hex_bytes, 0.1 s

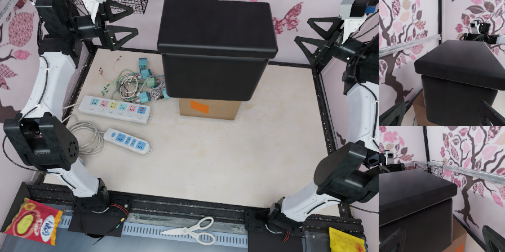R 328 408 505, -81 -1 59, 59 2 81, 93. L -154 410 538, 97 1 26, 26 0 -97, 92. Camera 841, 2 89 46, 100 -2 0

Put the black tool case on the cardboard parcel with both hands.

done
